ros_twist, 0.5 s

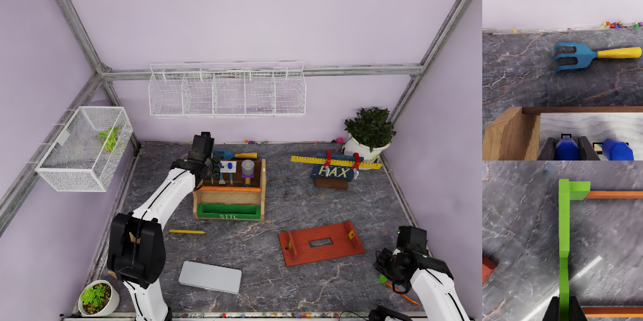R 169 -389 43, 23 -21 -95, -67 -74 0, 7. L 503 191 165, 68 -3 -74, -5 -100 0, 17. Camera -60 60 872, 64 1 -77, 0 -100 -2

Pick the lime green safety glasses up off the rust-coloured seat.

right_twist: {linear: {x: 0.151, y: 0.051, z: 0.163}, angular: {x: -0.05, y: -0.55, z: 0.64}}
right_gripper: {position: 0.000}
left_twist: {linear: {x: -0.003, y: 0.000, z: 0.006}, angular: {x: 0.00, y: 0.02, z: 0.00}}
left_gripper: {position: 0.032}
